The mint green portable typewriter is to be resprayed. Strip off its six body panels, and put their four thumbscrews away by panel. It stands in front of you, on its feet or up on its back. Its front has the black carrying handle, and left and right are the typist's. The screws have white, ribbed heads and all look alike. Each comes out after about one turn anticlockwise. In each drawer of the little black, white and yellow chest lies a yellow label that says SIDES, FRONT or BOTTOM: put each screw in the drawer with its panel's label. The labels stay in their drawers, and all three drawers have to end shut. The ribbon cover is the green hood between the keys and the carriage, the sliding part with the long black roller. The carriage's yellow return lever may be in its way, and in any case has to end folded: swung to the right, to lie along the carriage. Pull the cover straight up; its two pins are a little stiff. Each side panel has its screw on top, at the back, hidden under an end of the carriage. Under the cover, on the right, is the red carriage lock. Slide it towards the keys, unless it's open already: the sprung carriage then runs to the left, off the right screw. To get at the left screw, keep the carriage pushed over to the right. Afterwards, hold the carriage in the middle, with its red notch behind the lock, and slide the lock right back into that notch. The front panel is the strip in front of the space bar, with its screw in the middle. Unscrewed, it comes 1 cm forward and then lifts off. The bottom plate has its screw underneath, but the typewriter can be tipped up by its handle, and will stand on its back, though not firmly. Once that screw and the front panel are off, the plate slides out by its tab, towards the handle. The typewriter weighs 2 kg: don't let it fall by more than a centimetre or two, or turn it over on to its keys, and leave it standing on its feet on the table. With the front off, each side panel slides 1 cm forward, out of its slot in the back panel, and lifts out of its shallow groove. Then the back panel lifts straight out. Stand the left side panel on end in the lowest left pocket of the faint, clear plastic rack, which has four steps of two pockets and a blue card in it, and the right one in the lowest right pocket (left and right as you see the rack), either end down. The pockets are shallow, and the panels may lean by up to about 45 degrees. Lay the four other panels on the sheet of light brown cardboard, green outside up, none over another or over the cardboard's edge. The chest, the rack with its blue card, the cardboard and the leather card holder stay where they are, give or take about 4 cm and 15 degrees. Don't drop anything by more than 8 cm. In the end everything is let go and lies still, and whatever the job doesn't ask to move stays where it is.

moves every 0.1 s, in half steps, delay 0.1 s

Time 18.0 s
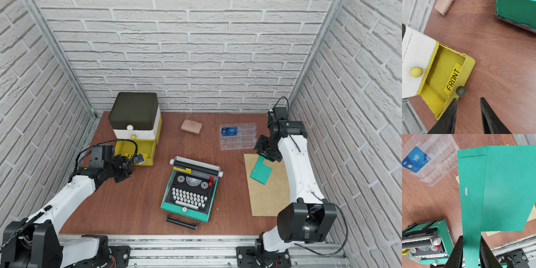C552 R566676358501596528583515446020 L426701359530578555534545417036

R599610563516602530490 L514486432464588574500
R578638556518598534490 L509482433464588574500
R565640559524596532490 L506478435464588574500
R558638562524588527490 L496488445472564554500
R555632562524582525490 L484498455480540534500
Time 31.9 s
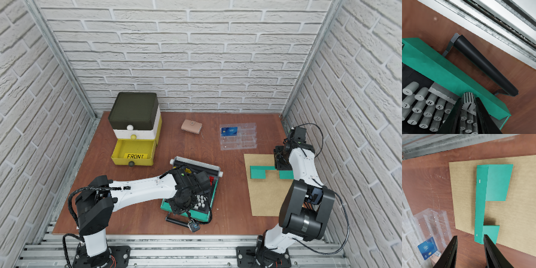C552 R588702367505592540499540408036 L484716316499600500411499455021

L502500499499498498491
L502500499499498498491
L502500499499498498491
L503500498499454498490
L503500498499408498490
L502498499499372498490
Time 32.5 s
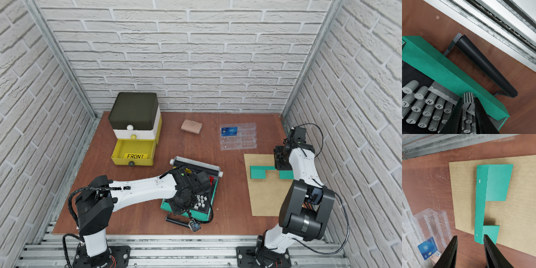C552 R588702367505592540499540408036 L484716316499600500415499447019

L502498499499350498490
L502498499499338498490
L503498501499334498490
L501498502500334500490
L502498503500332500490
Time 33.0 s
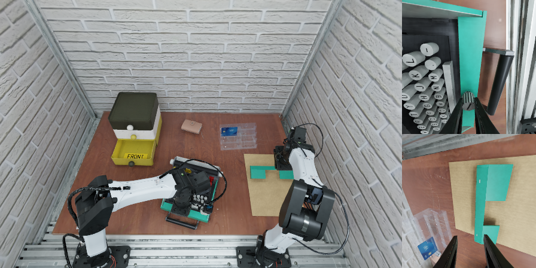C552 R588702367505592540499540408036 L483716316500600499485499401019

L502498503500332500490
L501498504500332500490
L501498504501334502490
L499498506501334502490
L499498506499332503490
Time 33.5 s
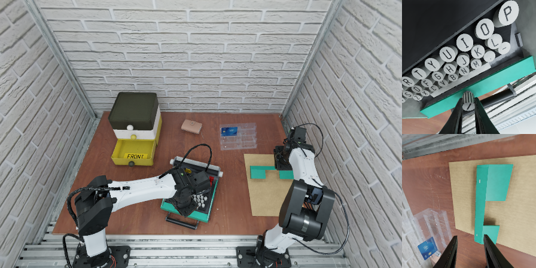C552 R588702367505592540499540408036 L484715316501600498574498433019

L499498506499332503490
L496498505501332504490
L496498505501334504490
L496498505499334506490
L493498505499332506490
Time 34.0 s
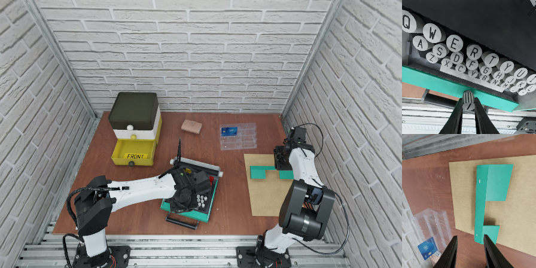C552 R588702367505592540499540408036 L484715316502600499597498524019

L493500505499378506490
L492500503501422504490
L492478503503460498490
L492456503507478493490
L492458503507488493490
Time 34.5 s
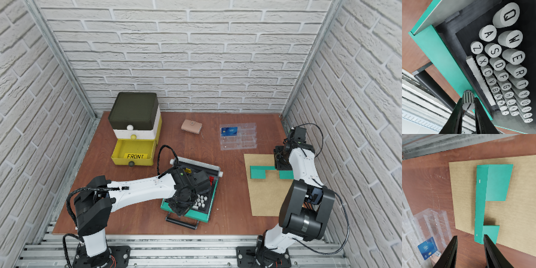C552 R588702367505592540499540408036 L484715316502600500567498574019

L494464502505494494490
L492480503504496499490
L489492505505496504490
L489494505505498504490
L487494506505498504490
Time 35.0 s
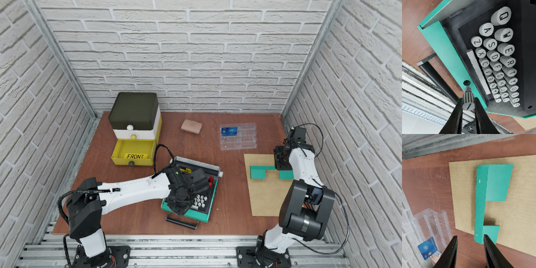C552 R588702367505592540499540408036 L485710315508600501564494577019

L487494506505498504490
L490494507505498504490
L492496506
L495498503
hold
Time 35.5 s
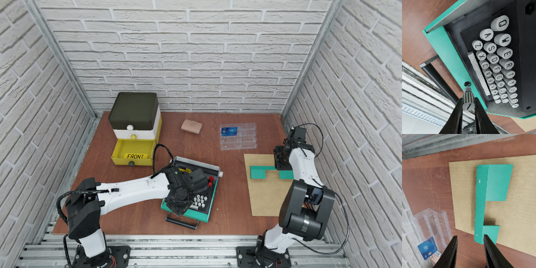C552 R588702367505592540499540408036 L484710316507600502563494577019

hold
hold
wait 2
R454494479496464491500 L498486501
R406488456490430482500 L498472504
R368480436487400475500 L467450533504492499490
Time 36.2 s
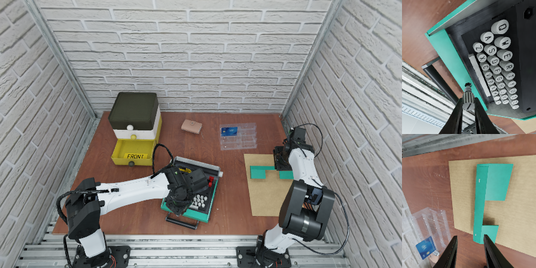C552 R586703366503592539505539408036 L483709316505600503563495577019

R358470428487386470500 L443430561509484499490
R363476422483382468484 L410440591513476498490
R367486417479382466484 L396456603516476499490
R369492413478382464491 L391482602516480499490
R372490413481382465500 L389504599513482501490
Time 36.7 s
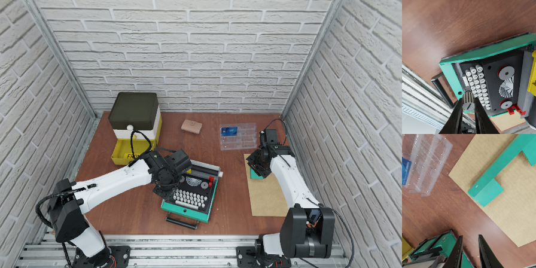C552 R555697354493595532571527435021 L469698330507599510549487586019

R377492417486382469500 L392510601513484501490
R377492424491382472500 L400508608516486499490
R378502429495382479500 L405504612519486496490
R376512433497382485500 L403502613521486495490
R375524436496382488500 L403500616521486495490
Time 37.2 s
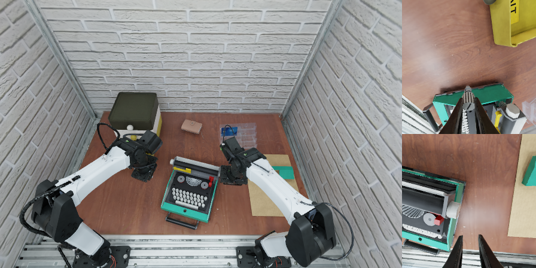C552 R526698338489598517599511505021 L445699349504598518532482593018

R370528439497380492500 L404502618519486496490
R363528442499378496500 L406506621519486496490
R356524444500378500500 L411506628521488495490
R351524443499378503500 L410512630523486494490
R350524441497376502500 L410516633523486491490
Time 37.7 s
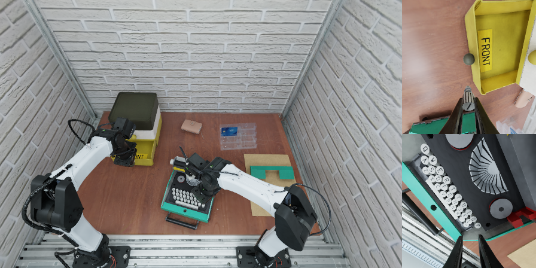C552 R500705324488599505568505573021 L422700368500596526514474595018

R398516461498412504500 L418536627523486491490
R446506479498448504500 L426556622523488491490
R486496490498476504500 L458560594520496494490
R495492496497488502500 L482556576517502496490
R495492496497494502500 L498550560514506495490
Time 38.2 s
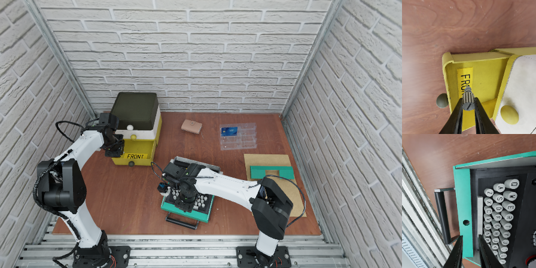C552 R485709318486599499530505595021 L405708384499594533501467594018

R495492496496496501500 L501554548512506496490
R496494498 L502564538508504497490
R499496498 L502570530505504497490
R502504496 L501552529505504497490
R503506498 L501536526506504498490
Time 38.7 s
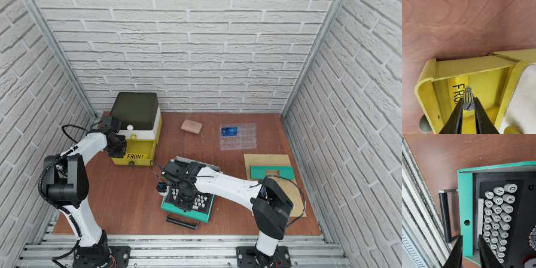C552 R484707318485599498528506596021 L405716389500593536501464593018

R501506497 L500522524506504498490
R500504500 L499518520504504499490
L500520517
L501520516
L500518514
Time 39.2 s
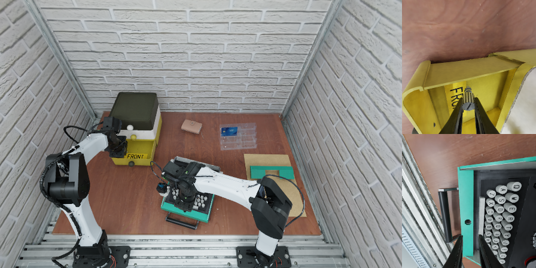C552 R484708318486599497528507596021 L405718390500593538501462593018

L500512510
L499504506
L499498503
hold
hold
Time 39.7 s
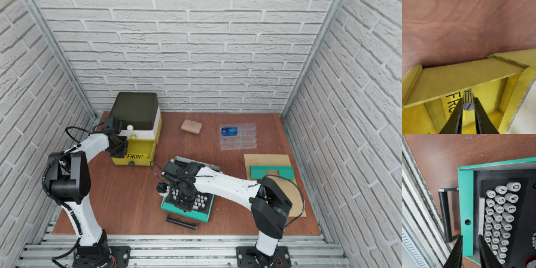C552 R484708318486599497528507596021 L405720392501592539502461592018

hold
R500522500497498495500 L501500497499500498515
R502544499494498487500 L501500497499500498515
R501552497491498484500 L499450484502500499512
R502548496493498486500 L497398468504500499500
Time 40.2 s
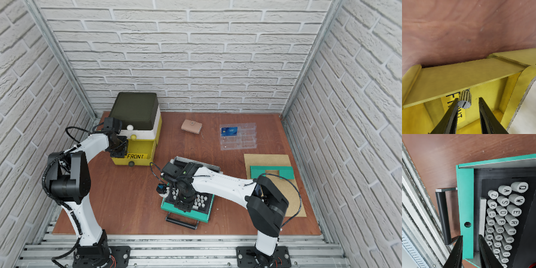C552 R484712318490599494528508596021 L405720392502592539502461592031

R501530497494498492500 L492392428526500499500
R500520500497498495500 L488394399549500500500
R498516501 L484436375563500500500
R499516498498498497500 L484464389572500499500
R499510498 L489488452560502499500
